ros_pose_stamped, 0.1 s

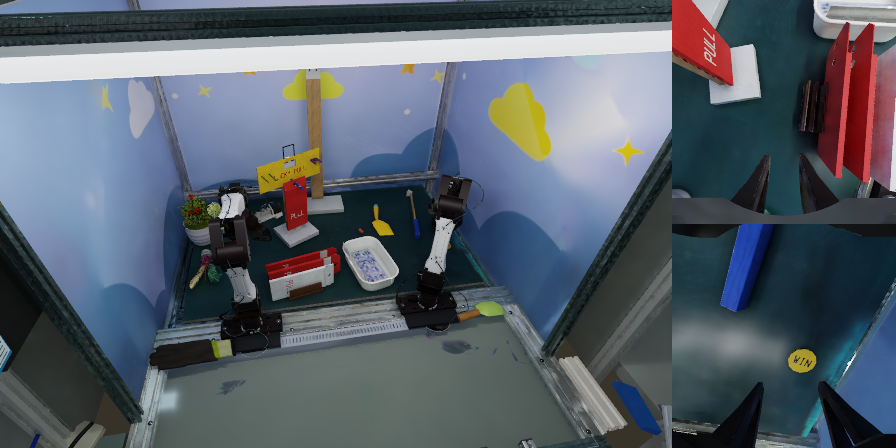R 294 -472 68, 5 2 -100, 25 -97 -1, 60. L 270 230 169, 22 -47 -85, -94 -33 -5, 31. Camera -795 143 1051, 77 -12 -62, -15 -99 0
right_pose: {position: {x: 0.2944, y: -0.4720, z: 0.0676}, orientation: {x: -0.992, y: -0.125, z: -0.028, w: 0.007}}
right_gripper: {position: 0.0598}
left_pose: {position: {x: 0.2696, y: 0.2304, z: 0.1692}, orientation: {x: 0.781, y: -0.562, z: 0.235, w: 0.135}}
left_gripper: {position: 0.0308}

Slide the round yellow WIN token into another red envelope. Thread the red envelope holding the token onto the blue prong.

right_pose: {position: {x: 0.2906, y: -0.4936, z: 0.0584}, orientation: {x: -0.996, y: -0.095, z: -0.001, w: 0.000}}
right_gripper: {position: 0.0602}
left_pose: {position: {x: 0.2425, y: 0.2209, z: 0.1645}, orientation: {x: 0.803, y: -0.570, z: 0.151, w: 0.081}}
left_gripper: {position: 0.0313}
